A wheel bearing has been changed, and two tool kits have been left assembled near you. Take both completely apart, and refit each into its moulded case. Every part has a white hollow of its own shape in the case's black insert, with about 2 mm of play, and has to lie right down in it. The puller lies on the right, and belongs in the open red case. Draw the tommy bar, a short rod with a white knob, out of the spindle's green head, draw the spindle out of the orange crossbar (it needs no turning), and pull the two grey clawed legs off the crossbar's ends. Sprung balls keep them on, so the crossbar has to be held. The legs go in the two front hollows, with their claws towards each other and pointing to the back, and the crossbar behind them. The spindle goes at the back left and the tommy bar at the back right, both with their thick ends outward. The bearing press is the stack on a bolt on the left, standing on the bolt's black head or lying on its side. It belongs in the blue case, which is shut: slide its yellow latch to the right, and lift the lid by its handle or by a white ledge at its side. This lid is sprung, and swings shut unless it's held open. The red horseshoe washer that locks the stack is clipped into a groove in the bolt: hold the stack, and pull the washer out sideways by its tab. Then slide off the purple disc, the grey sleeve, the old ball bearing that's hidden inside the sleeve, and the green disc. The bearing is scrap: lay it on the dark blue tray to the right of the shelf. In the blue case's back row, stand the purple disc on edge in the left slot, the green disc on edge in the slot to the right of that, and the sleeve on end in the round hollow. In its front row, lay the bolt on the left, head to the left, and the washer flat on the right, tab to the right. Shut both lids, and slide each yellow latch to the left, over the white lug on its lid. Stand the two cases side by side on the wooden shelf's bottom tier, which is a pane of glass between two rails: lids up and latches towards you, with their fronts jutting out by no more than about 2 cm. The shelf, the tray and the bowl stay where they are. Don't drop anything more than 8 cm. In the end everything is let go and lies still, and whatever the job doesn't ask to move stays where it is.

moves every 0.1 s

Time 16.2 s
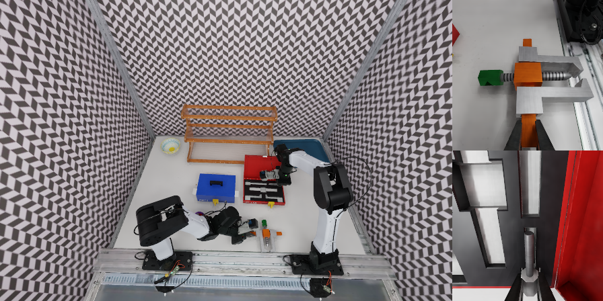C550 R570722375500600501506499600015 L529721312581558500501497400014

L511478505503501493490
L513477506504501492490
L514475507504501491490
L515474507504501490490
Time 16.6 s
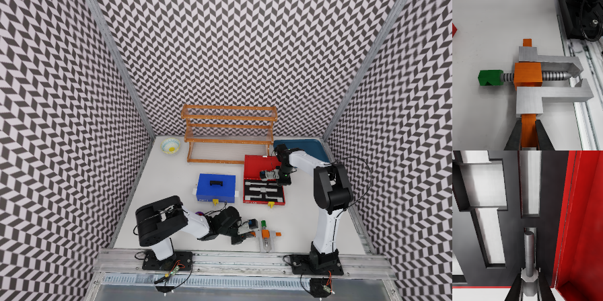C550 R570722375500600501506499600015 L529721312581559499501497400014

L514476506504501490490
L510481504503501492490
L506488502502501495490
L503494500501501497490
